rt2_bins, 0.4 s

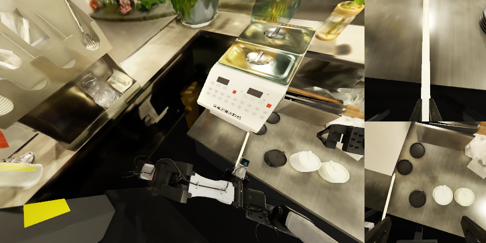R 277 -353 319, 47 -1 -88, 0 -100 1, 94. L 150 -136 28, 66 -13 -74, -21 -98 -2, 10. Camera 34 15 729, 40 27 -88, 30 -94 -15

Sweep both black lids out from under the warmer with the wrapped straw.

0 128 128 128 128 128 128 0 163 120 126 128 127 127 255
